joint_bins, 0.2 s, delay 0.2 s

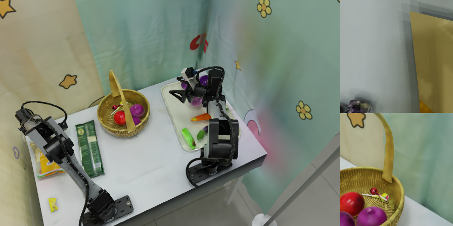R joints -27 64 33 11 -68 -19, 315 -216 244, 74 66 -13, 67 -74 0, 80. L joints 21 125 86 -32 6 107, 457 388 16, 36 2 -93, -93 -6 -36, 0. Camera -417 143 1164, 54 -24 -81, -42 -91 -1

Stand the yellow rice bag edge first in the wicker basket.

128 128 128 128 128 128 216 128 128 127 128 128 128 0
